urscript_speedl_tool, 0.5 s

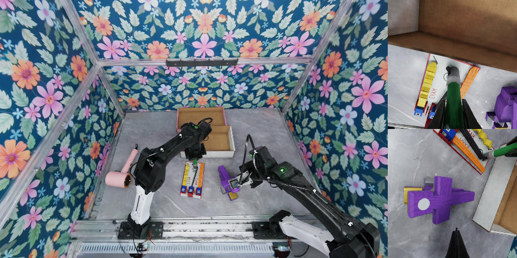R 202 759 308, -41 86 29, -37 -45 81, 0. L -6 816 425, 1 100 0, 97 -1 23, 20. Camera 910, -1 79 61, 100 2 0

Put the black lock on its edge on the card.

speedl(in_tool([0.000, 0.000, 0.000, 0.00, 0.00, 0.00]), a=5) # right
rq_move(255) # right
speedl(in_tool([-0.005, -0.008, 0.001, -0.01, 0.00, -0.69]), a=5) # left
rq_move(255) # left
